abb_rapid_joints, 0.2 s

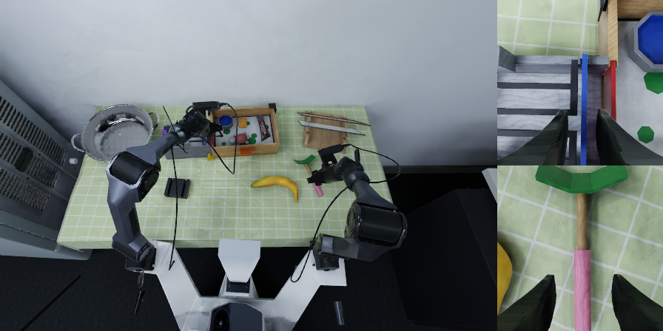R joints -11 80 -33 20 31 -46, 265 -310 69, 33 10 -94, 32 -95 1, 39. L joints -28 111 -82 20 43 -46, 437 122 109, 46 4 -89, 8 -100 0, 20. Camera -142 -29 938, 46 -2 -89, 0 -100 2
T_ROB_R: MoveAbsJ [-11.4,79.9,-33.4,19.9,30.7,-45.7], vmax, fine, tool0;
T_ROB_R: g_MoveTo 39.2;
T_ROB_L: MoveAbsJ [-28.1,110.5,-82.3,20.1,42.8,-45.7], vmax, fine, tool0;
T_ROB_L: g_MoveTo 19.9;

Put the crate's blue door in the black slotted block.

T_ROB_R: g_MoveTo 39.9;
T_ROB_L: g_MoveTo 0.0;
